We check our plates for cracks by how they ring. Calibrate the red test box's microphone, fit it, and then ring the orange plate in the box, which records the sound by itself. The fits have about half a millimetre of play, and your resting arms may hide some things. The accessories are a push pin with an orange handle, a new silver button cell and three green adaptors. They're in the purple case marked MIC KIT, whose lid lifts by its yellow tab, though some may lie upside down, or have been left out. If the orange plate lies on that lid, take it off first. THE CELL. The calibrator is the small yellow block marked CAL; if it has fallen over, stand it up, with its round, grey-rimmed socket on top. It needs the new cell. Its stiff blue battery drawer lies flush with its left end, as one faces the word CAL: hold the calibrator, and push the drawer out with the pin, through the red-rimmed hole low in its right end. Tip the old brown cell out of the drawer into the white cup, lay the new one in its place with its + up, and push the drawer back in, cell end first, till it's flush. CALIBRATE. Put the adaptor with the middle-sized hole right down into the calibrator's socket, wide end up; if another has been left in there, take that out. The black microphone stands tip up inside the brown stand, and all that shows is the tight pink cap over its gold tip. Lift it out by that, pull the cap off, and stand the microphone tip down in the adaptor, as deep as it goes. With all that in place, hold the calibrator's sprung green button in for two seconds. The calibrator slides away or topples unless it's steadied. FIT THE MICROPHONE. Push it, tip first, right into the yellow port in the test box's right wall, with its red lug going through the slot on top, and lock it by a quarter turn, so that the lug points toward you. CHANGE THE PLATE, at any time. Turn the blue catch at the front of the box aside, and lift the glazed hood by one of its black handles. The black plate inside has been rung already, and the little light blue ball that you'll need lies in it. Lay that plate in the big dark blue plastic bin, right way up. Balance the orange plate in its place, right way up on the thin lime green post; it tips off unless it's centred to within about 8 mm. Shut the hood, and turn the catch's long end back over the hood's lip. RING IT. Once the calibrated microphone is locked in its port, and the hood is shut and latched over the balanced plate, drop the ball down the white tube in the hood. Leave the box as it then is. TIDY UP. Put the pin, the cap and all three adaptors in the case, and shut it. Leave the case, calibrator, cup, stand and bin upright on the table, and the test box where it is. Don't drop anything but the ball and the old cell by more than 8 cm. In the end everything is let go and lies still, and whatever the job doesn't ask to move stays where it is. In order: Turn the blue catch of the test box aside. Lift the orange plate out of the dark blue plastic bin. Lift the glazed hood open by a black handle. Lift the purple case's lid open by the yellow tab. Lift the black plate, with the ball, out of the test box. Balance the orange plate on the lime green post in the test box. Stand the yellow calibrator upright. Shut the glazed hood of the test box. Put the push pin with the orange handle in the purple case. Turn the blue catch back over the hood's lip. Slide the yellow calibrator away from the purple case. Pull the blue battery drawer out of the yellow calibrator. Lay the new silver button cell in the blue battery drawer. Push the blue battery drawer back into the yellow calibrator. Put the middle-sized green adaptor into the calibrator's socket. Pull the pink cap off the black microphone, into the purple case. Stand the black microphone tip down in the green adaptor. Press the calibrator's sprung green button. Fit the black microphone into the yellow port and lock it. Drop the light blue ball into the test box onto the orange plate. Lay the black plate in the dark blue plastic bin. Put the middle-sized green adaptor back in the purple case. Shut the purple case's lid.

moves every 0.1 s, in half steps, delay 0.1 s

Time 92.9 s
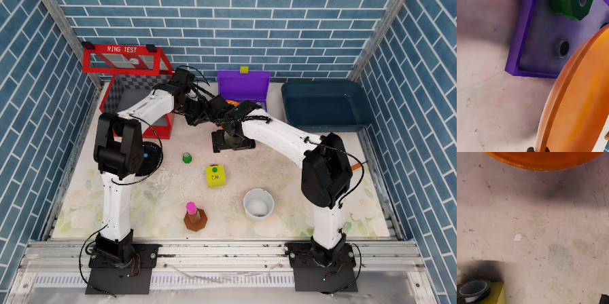C559 R500686362499597525599498513090 L482690400558578523571437531004

R461534439460494495500 L449434534512460496497
R457534438457494496500 L441430531514456497497
R464526450464496496500 L451434527514464497497
R460530440460494495500 L440428525517460497497
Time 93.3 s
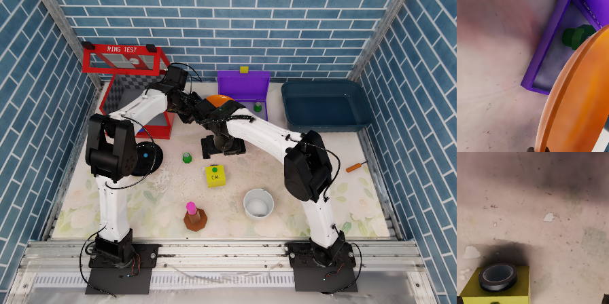C559 R491691357498599511599500517090 L474687402551579533566439545004

R460528430455492492500 L428424522518454495497
R470518444464494493500 L414426508517450492497
R491512451471496493500 L407422503520448492497
R515504459479500491500 L425426508522458493497
